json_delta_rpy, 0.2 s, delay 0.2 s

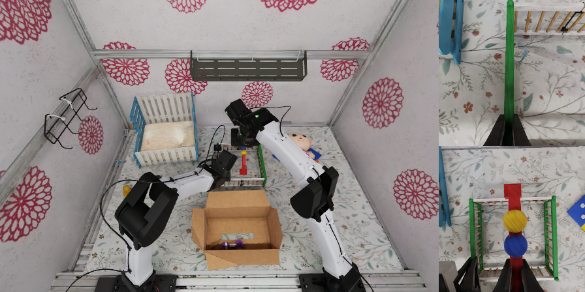R 466 -37 194, 48 0 -88, 0 -100 0, 12. L 415 66 65, 66 1 -75, 0 -100 0, 9. Camera -57 52 803, 64 1 -77, -1 -100 -1

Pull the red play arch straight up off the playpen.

{"right": {"position": {"x": -13.4, "y": -15.4, "z": 5.7}, "rotation": {"roll": 0.3, "pitch": 0.0, "yaw": 0.0}, "grip": 0.00}, "left": {"grip": 0.00}}
